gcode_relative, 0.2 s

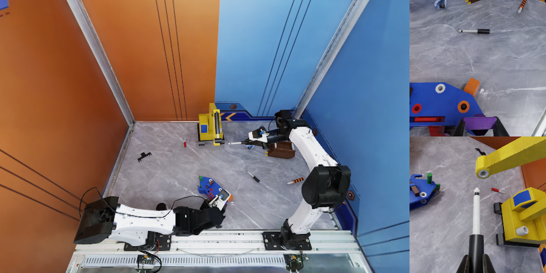R 372 -151 245, 16 84 -52, 91 8 40, 14. L 122 -23 124, 58 -61 -55, -72 -69 0, 27. Camera -128 55 874, 65 0 -76, 0 -100 0

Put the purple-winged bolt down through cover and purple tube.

T1 G91 G1 X0.0 Y0.0 Z0.0 A0.0 B0.0 C0.0 S0.0
T2 G91 G1 X0.2 Y-0.7 Z-6.5 A0.8 B0.2 C0.1 S0.0
